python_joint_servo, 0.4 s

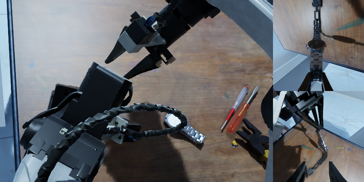R joints 21 127 113 -89 -51 -110, 321 30 150, -40 68 -61, 84 54 6, 41. L joints -33 62 39 -34 -18 76, 260 126 118, 62 -2 -79, -77 22 -60, 20. Camera 5 201 698, 42 -31 -85, -14 -95 28
right.servo_j([0.359, 2.223, 1.972, -1.547, -0.898, -1.926])
right.gripper.move(0.041)
left.servo_j([-0.569, 1.078, 0.688, -0.585, -0.314, 1.332])
left.gripper.move(0.020)

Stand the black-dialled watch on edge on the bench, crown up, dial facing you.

right.servo_j([0.381, 2.250, 1.962, -1.558, -0.903, -1.920])
right.gripper.move(0.040)
left.servo_j([-0.606, 0.855, 0.604, -0.517, -0.361, 1.656])
left.gripper.move(0.009)
